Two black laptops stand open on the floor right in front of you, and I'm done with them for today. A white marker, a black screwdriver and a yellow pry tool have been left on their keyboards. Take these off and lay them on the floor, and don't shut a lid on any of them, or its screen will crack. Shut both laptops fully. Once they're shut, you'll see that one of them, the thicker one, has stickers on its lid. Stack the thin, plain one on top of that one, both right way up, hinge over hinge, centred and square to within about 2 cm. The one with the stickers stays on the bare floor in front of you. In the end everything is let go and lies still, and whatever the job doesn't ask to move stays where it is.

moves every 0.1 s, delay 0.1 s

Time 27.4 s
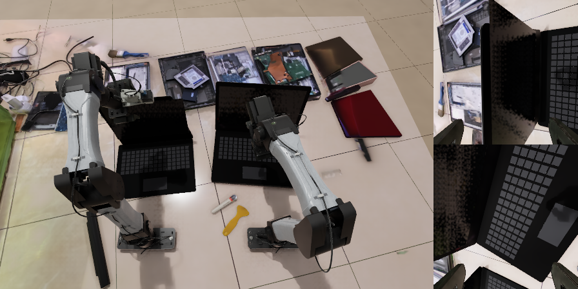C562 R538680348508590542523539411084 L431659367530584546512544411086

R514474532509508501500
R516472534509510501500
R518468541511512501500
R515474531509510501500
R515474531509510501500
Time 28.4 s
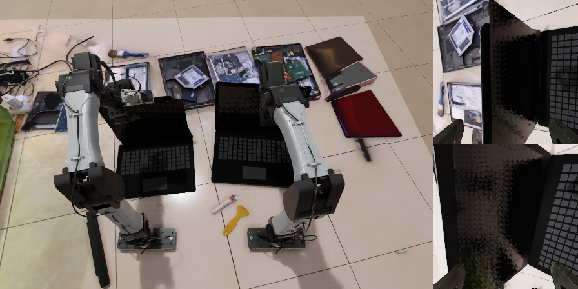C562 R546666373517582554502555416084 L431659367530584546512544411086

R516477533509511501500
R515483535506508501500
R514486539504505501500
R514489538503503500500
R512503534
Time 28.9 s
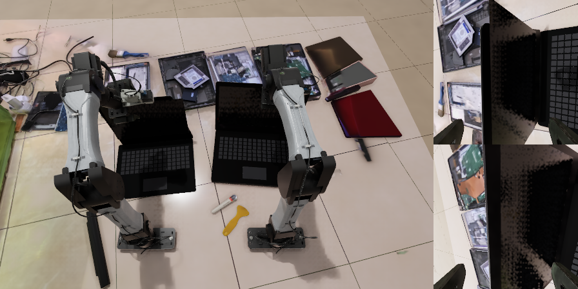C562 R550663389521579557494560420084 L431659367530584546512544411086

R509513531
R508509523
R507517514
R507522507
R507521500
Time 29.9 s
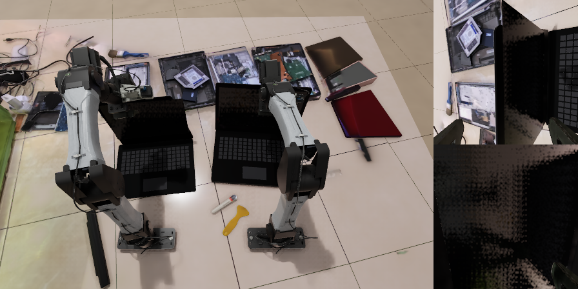C562 R550680390521578559494561421085 L431657373530582549511548413086

R501496450 L497519530496500499500
R502498462 L497517523496499499500
R502500462 L498523515496499499500
R502501458 L499528510496499499500
R501501451 L498534510496499499500
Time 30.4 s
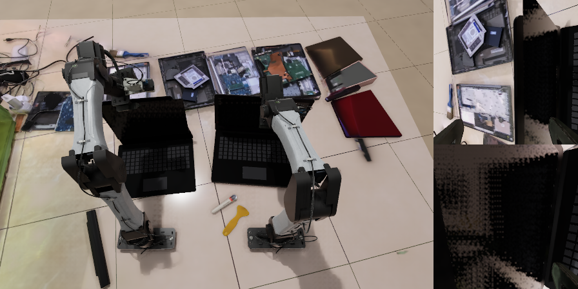C562 R549679374521577560494563422085 L430661382530582549510549413086

R501501462 L499534505494499499500
R501503463 L500535500494499499500
R501505460 L500537496495499499500
R500508452 L501539491495499499500
R501505464 L501524490497499500500
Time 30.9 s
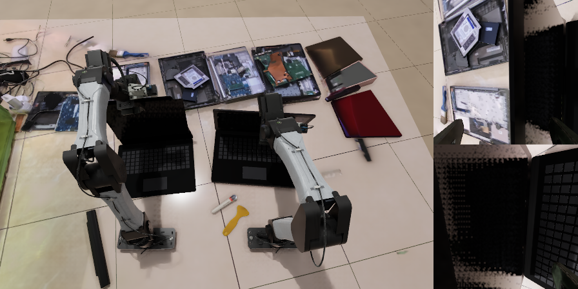C562 R548682359521577560494562422085 L430674383530583546510545411086

R501507465497502500500 L502509480
R501510463496502500500 L502501471
R500514456495501500500 L503500463
R500510466496501500500 L501501472
R500512468494501500500 L501505472
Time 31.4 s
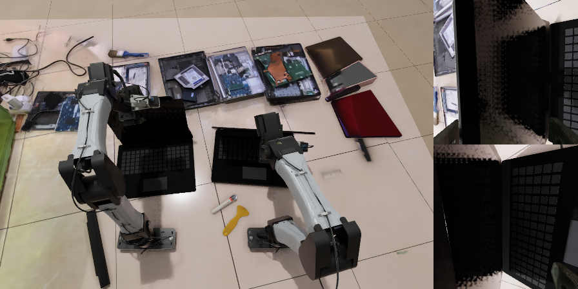C562 R547687344521581555494557418085 L432674373530583547510546412086

R500516466490501501500 L502510469
R499522459487501501500 L503512459496500499500
R499517469490501501500 L502512464495500499500
R498522471489501502500 L502517465496500499500
R498527469487501503500 L502520463497500499500
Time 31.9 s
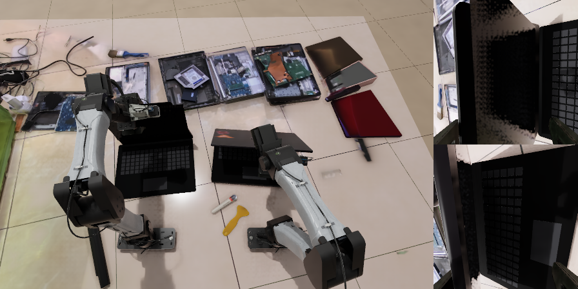C562 R547693334522586546493548412085 L433672364529581551510551414086

R497535463483500503500 L503523456498500499500
R497529470486500503500 L502524465496500498500
R497531474486500503500 L502528466498500498500
R496535475485500503500 L502532465501500499500
R496541473483500503500 L503535459502500499500
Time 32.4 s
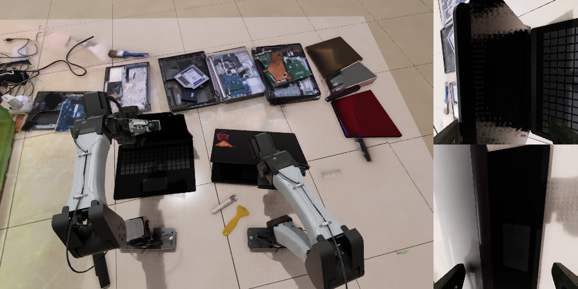C562 R547704323522593530493533406085 L434674353528575560509560421086

R496534478486500503500 L502533465499500499500
R496529484488500503500 L501535471497501499500
R496525488489500504500 L501535476497501498500
R496525489489500504500 L501536476496500498500
R495521491491500504500 L501536478495500498500
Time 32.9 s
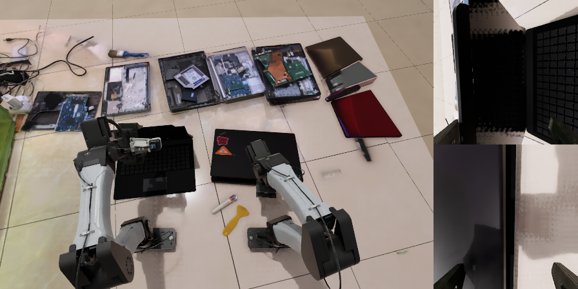C562 R547716318523596516493518402085 L435677343527568568508569428086

R496517492492500504500 L501535480494500498500
R496514492493500505500 L500534482493500498500
R496513493494500505500 L500533483492499498500
R497512493494499504500 L500532485493499499500
R497512492493499504500 L500530486493499499500
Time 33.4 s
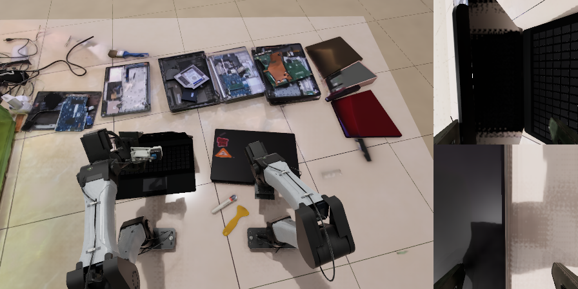C562 R547721317522597511492513401085 L436679340527565571507573432086

R497512492493499504500 L500531485493499498500
R497510493494499504500 L500530487493500498500
R498507494495499504500 L500529489492500498500
R498504495496499504500 L500527490491500498500
R498504495497499504500 L500527491491499498500
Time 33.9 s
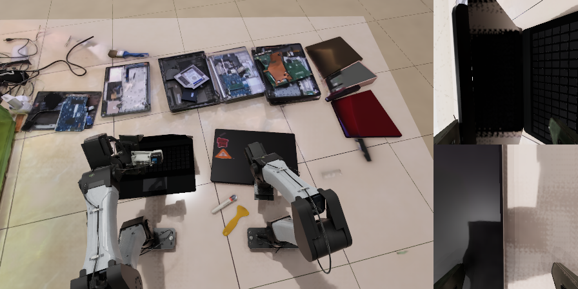C562 R546724316521597508492510401085 L436680338527563573507574433086

R498504495497499504500 L500527491491499498500
R498504495497500503500 L500527491491499498500
R498504495497500503500 L499523492492499498500
R498504495497500503500 L498520493493499499500
R498504495497500503500 L498516495494499499500
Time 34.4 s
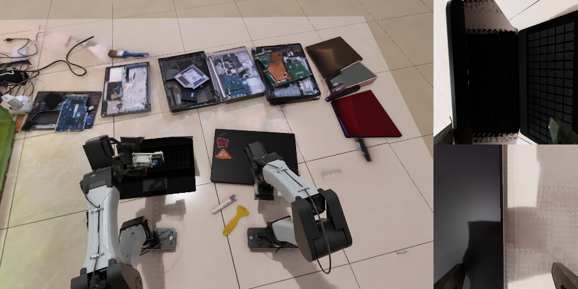C562 R546724316521597508492510401085 L436684337528565571508572431087

R498504495497500503500 L498512497495499500500
R498504495497500503500 L498511497495499500500
R498504495497500503500 L498509497496499500500
R498504495497500503500 L498506498
R498504495497500503500 L498504499
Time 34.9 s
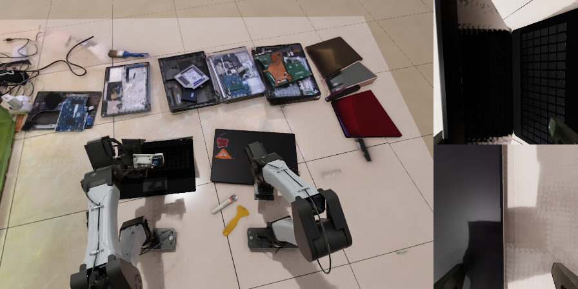C562 R546724316521597508492510401085 L436686336528567569508570429087

R498504495497500503500 L498502499
R498504495497500503500
R498504495497500503500
R498504495497500503500
R500495495497495503500 L499500500500500500460
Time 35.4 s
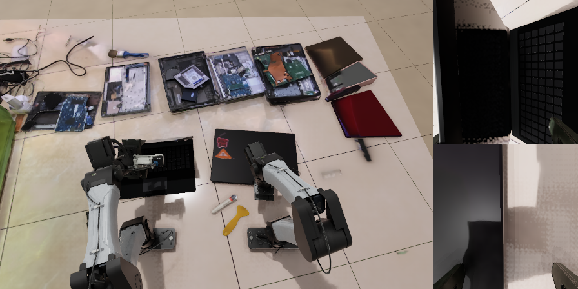C562 R546724316521597508492510401085 L436687336528568568508569428087

R503487494498491503500 L500500500500500500460
R510475497500484502500 L500499501501500500460
R516465502503480502500 L500499501501500500460
R511471506504483502500 L500499500501500500466
R512474511505480502500 L501499500501500500487
